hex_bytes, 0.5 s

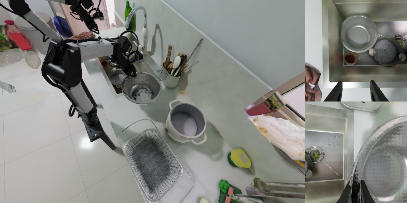R -52 584 547, 51 86 7, 50 -23 -83, 14. L -372 569 961, 37 90 22, 50 0 -86, 43. Camera 953, 10 85 52, 99 -11 0

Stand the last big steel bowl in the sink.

86925484F7B47D07CBFFF800800800800800800882
